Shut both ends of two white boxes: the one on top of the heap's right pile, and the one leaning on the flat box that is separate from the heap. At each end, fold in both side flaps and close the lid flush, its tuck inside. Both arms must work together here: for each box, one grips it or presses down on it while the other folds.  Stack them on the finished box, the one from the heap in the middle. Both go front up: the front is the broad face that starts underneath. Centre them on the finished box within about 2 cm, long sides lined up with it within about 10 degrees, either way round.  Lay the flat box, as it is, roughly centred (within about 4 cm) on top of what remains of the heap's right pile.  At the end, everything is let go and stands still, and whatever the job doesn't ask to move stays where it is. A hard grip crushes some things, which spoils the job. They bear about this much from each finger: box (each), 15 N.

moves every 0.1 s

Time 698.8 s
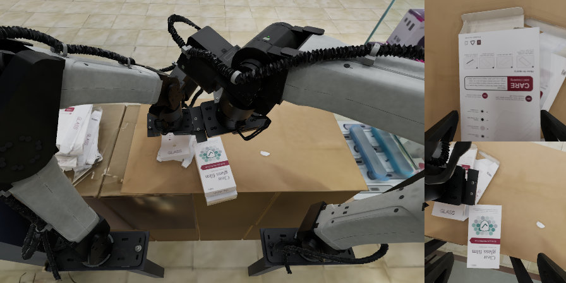C554 R505592325491591540596498527093 L473628349494595532600503509093

L498504498
L498503498
L498501499
L498500499
L498500499
L499500499499500500495
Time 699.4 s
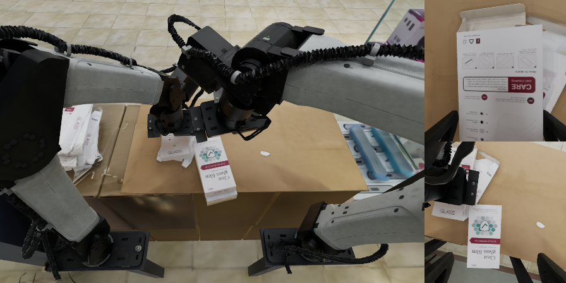C554 R505592325491591540596498527093 L473629349494595531599504509093

L499499499499500500495
L499500499499500500495
L499500499499500500495
L499499499500500500495
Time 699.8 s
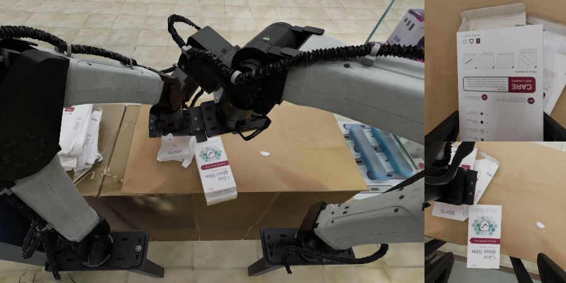C554 R505592325491591540596498527093 L473629349494595531599504509085

L499499500500499500495
L499499500500499500495
L500499500500500500495
L500499500500500500495
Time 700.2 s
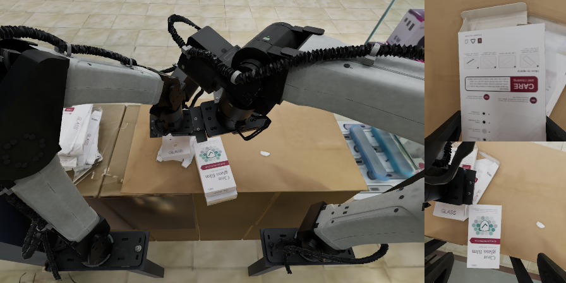C554 R505592325491591540596498527093 L473629349494595531599504509081

L500499500500500500495
L500499500500500500495
L500499500500500500508
L500493502502500499500
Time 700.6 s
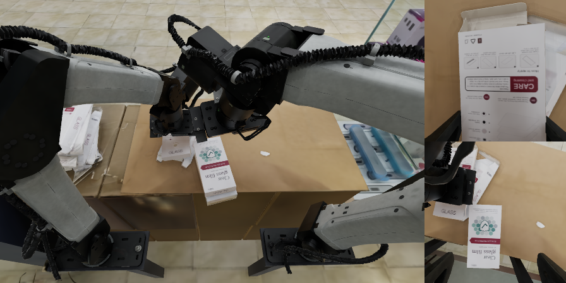C554 R505592325491591540596498527093 L473629349494595531599504509081

L501487503504500498500
L504474504508500495500
L507460506512501493500
L512451515515497489500
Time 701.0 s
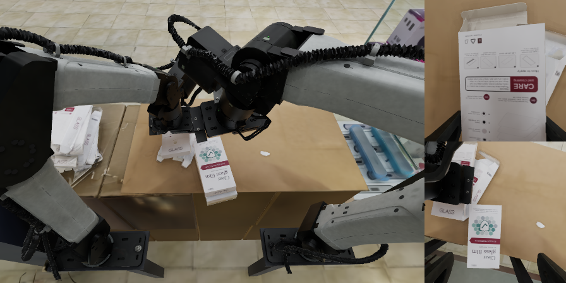C554 R505592325491591540596498527093 L473624350496593535600500510081

L516451523516493486500
L514466521512494488500
L515474524513491485500
L518478530515489482500
